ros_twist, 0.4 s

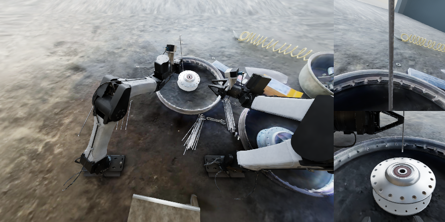R 408 -266 143, 61 76 -23, 78 -63 -2, 39. L 573 -95 165, 77 -63 -4, -59 -74 31, 2. Camera 50 -9 562, 41 0 -91, 1 -100 0

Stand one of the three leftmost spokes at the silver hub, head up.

right_twist: {linear: {x: 0.000, y: 0.000, z: 0.000}, angular: {x: 0.00, y: 0.00, z: 0.00}}
right_gripper: {position: 0.040}
left_twist: {linear: {x: 0.004, y: -0.001, z: -0.030}, angular: {x: 0.01, y: 0.04, z: 0.00}}
left_gripper: {position: 0.000}
